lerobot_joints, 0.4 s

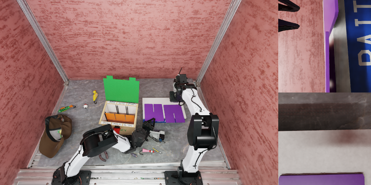R joints 0 105 90 -50 -1 0, 442 -299 143, 42 0 -91, 2 -100 1, 35. L joints -63 131 61 65 -31 87, 313 -155 84, 83 -56 -9, -8 4 -100, 3. Camera -117 -56 892, 63 0 -77, 0 -100 1
{"right_j1.pos": -0.3, "right_j2.pos": 104.9, "right_j3.pos": 89.7, "right_j4.pos": -49.8, "right_j5.pos": -1.2, "right_j6.pos": 0.1, "right_grip.pos": 39, "left_j1.pos": -63.3, "left_j2.pos": 130.7, "left_j3.pos": 60.6, "left_j4.pos": 64.7, "left_j5.pos": -30.6, "left_j6.pos": 86.8, "left_grip.pos": 3}

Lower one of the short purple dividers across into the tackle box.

{"right_j1.pos": -0.3, "right_j2.pos": 104.9, "right_j3.pos": 89.7, "right_j4.pos": -49.8, "right_j5.pos": -1.2, "right_j6.pos": 0.1, "right_grip.pos": 39, "left_j1.pos": -63.2, "left_j2.pos": 124.5, "left_j3.pos": 60.4, "left_j4.pos": 62.4, "left_j5.pos": -30.5, "left_j6.pos": 86.3, "left_grip.pos": 0}
